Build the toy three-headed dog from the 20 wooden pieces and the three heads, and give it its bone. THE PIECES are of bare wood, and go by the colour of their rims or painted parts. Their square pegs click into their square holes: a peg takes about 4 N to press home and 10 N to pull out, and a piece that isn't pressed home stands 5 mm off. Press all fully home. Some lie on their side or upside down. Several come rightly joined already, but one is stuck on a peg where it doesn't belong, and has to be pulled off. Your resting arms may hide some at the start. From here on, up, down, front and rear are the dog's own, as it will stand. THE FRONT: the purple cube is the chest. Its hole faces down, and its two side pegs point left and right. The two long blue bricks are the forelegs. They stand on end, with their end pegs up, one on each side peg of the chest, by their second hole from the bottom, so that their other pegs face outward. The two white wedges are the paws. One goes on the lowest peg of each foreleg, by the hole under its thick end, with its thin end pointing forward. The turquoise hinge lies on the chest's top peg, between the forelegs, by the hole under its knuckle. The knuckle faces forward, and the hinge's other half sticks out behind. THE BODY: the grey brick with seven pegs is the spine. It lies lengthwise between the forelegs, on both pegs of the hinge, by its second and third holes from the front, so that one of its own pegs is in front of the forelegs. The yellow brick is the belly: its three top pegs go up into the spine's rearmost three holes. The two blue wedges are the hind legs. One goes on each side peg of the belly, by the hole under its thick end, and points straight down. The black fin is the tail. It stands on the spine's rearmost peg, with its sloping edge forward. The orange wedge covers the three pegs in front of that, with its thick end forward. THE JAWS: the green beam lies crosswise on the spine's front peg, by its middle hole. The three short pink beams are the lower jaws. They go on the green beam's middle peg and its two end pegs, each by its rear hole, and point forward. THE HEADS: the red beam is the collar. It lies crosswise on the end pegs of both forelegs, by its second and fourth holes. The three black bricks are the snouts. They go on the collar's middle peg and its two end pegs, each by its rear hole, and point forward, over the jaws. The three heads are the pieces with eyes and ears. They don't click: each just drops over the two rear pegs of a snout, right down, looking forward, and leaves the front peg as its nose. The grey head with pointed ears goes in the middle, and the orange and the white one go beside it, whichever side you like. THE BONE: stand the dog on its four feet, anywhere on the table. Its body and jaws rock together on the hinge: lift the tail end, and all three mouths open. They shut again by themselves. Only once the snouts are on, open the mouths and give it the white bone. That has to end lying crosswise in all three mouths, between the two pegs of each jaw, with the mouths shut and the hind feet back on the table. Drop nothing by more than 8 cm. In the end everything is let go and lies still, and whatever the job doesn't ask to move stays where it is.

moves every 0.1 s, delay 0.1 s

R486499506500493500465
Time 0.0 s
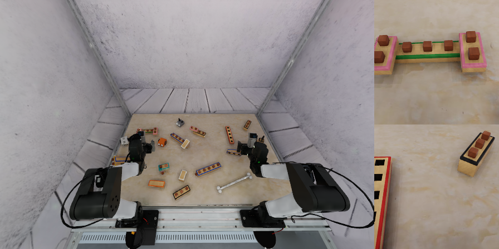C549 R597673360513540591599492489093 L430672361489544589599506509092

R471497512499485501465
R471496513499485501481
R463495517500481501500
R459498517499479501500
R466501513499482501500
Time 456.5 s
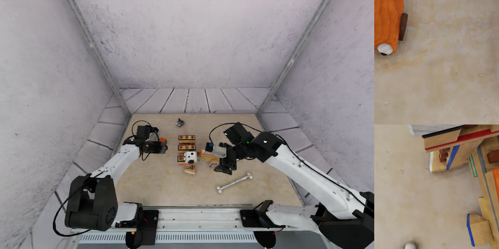C549 R533639311454588513524498597083 L459669346533583545594473480083

R542507503505518502500 L483518541506506515500
R531502504505514502500 L486514532505504512500
R530501504506513502500 L485514531505505513500
R533504504506514502500 L485515534506505513500
R540507502505516501500 L483519539506505514500
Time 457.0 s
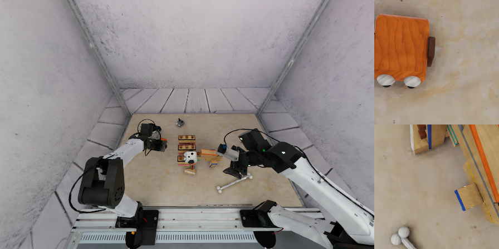C549 R546642309455586523539496592083 L455677356525586544595487472083

R532503502505512501500 L485517531504504512500
R526501502505510501500 L488506521504502509500
R523504500504508500500 L492496515505501506500
R522505499503507500500 L493493511505500503500
R519503499503506501500 L494494509503499502500
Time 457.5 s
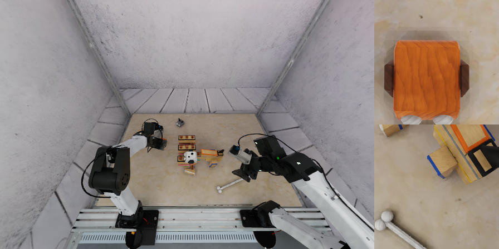C549 R559645309460585534554492584083 L452684363519588545594497467083

R515502499502505501500 L495495508503499502500
R512502498501504501500 L495495508502499502500
R510502498501503501500 L496496506
R509501498501503501500 L497498504
R509502498501503501500 L498501501
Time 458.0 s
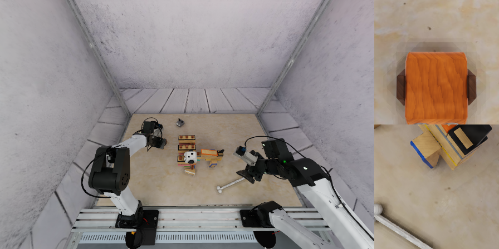C549 R564645308461584538559491580083 L452682365517587547594499467083

R509502498 L499502500
R507501498 L500502499
R504500499 L500502499
hold
hold
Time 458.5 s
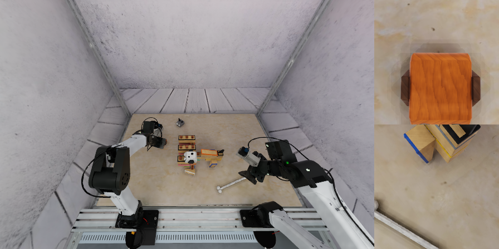C549 R566646308462584539560491579083 L451682365517587547594500467083

hold
hold
hold
hold
hold
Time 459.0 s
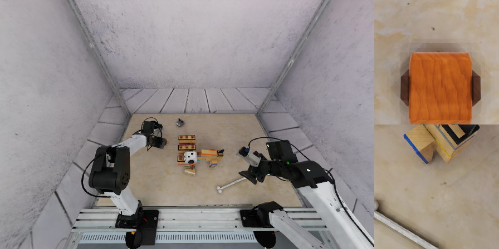C549 R567646308461583539561491579083 L451682365517587547594500467083

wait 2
L504510505500501500500
L507517509
L508519511501502500500
L508515513
L507508515504501499500
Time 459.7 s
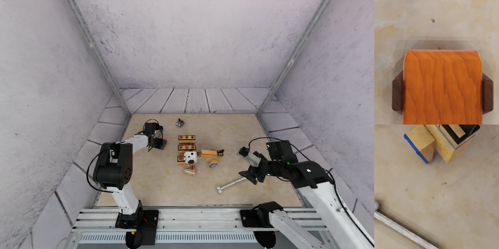C549 R567646308461583539561491579083 L451689366516588544594499467083

L507506514504501499500
L507503512503501499500
L508502510503501499500
L508502509503501499500
L509504509503501499500
